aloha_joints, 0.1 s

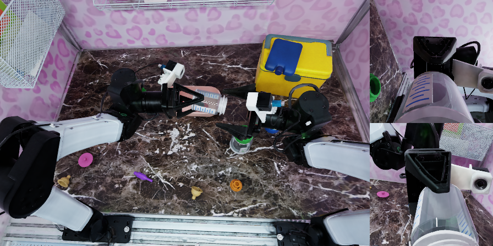R joints 18 88 28 67 -61 -8, 281 -60 227, 20 98 4, 95 -21 24, 85. L joints -23 97 45 51 66 -74, 300 6 231, 0 -100 -1, -23 -1 97, 56. Camera -4 -8 699, 46 9 -88, 4 -100 -8
[-0.409, 1.697, 0.793, 0.882, 1.157, -1.300, 0.60, 0.310, 1.541, 0.492, 1.172, -1.056, -0.147, 0.91]

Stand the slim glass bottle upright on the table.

[-0.409, 1.697, 0.793, 0.879, 1.157, -1.298, 0.16, 0.346, 1.571, 0.543, 1.132, -0.993, -0.158, 0.90]
